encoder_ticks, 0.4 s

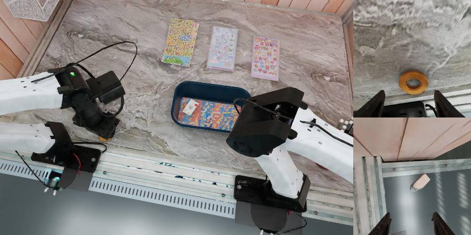R joints -109 51 44 -54 7 -18, -91 -507 143, -28 -42 -86, -96 11 26, 57. L joints -46 59 31 -62 0 -30, 90 213 35, -1 1 -100, -27 -96 -1, 68. Camera -145 -60 725, 42 8 -91, 18 -98 0
810,2625,2552,1432,2129,1846,57,1529,2723,2400,1344,2045,1704,68

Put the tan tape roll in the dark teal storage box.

841,2674,2506,1528,2222,2138,57,1517,2747,2364,1411,2046,1695,69
